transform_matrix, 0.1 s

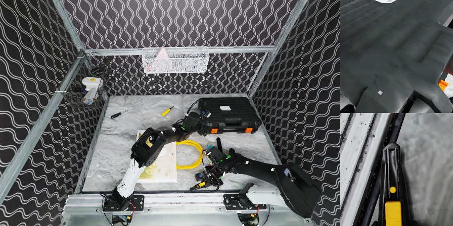R 86 -113 17, -25 48 -84, 95 30 -12, 30. L 418 -162 87, 48 -74 -47, -80 -58 11, 80. Camera -121 56 902, 61 1 -79, -1 -100 -2
right matrix: -0.191 0.948 -0.254 0.086 0.824 0.296 0.483 -0.113 0.533 -0.117 -0.838 0.017; gripper: 0.030
left matrix: 0.355 -0.804 0.477 0.418 -0.326 -0.585 -0.743 -0.162 0.876 0.109 -0.470 0.087; gripper: 0.080

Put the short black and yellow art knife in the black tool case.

right matrix: -0.204 0.965 -0.166 0.090 0.854 0.258 0.452 -0.122 0.479 -0.049 -0.876 0.049; gripper: 0.015
left matrix: 0.498 -0.767 0.403 0.434 -0.254 -0.574 -0.778 -0.165 0.829 0.285 -0.481 0.155; gripper: 0.057
